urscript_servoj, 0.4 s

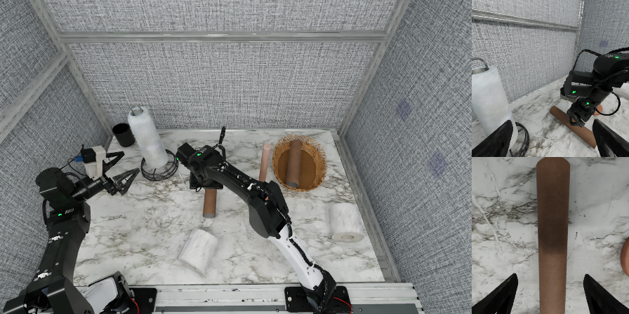R joints 48 140 136 -74 13 47, 376 54 89, 28 -1 -96, -1 -100 1, 75. L joints 24 61 39 21 69 0, 318 273 308, 70 -71 -1, -71 -70 2, 90. Camera -120 -50 882, 62 0 -78, -1 -100 0
servoj([0.8298, 2.4391, 2.3655, -1.2942, 0.2190, 0.8254]) # right
rq_move(44) # right
servoj([0.4214, 1.0716, 0.6845, 0.3658, 1.2069, 0.0070]) # left
rq_move(2) # left

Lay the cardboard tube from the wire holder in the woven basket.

servoj([0.8021, 2.5391, 2.3742, -1.2745, 0.1467, 0.7989]) # right
rq_move(42) # right
rq_move(0) # left
